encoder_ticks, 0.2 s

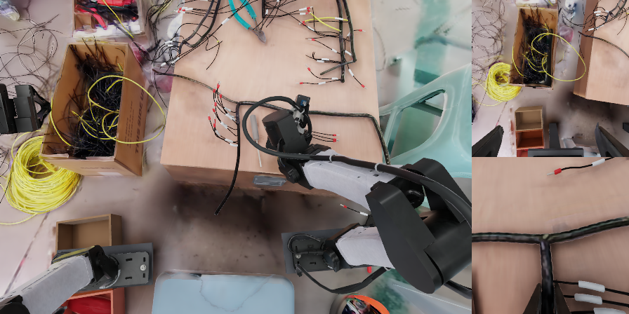R joints 26 91 30 5 28 38, 323 -196 20, 65 -19 -74, -32 -95 -4, 11. L joints 12 77 98 -84 7 10, 273 309 313, 47 -2 -88, 0 -100 3, 92. Camera 51 -15 731, 28 -5 -96, -7 -100 3
2345,3088,2392,2100,2364,2475,11,2183,2921,3162,1087,2133,2166,92

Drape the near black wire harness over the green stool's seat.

2344,2973,2475,1921,2368,2472,0,2183,2921,3162,1087,2133,2166,92
